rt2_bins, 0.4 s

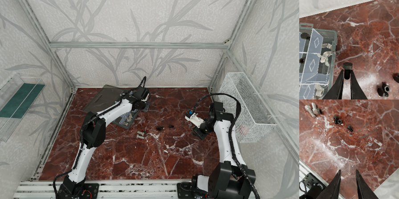R 258 -311 154, 27 27 -93, 69 -72 -1, 31. L 487 -33 82, 51 -26 -82, -36 -93 7, 13. Camera -118 -62 888, 64 0 -77, 0 -100 0

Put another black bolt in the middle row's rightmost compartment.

0 128 128 128 128 128 128 170 153 155 127 132 121 125 255
